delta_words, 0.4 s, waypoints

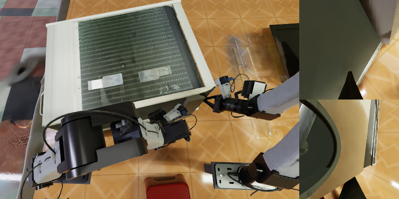R 249 640 239, -64 64 42, 77 54 35, 0. L 38 649 191, 1 65 76, 53 64 -55, 0. Camera 887, -1 93 36, 100 1 0

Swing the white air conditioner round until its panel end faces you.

R right 0 tipaway 0 L right 2 up 2 away 4 tipaway 1 ccw 1
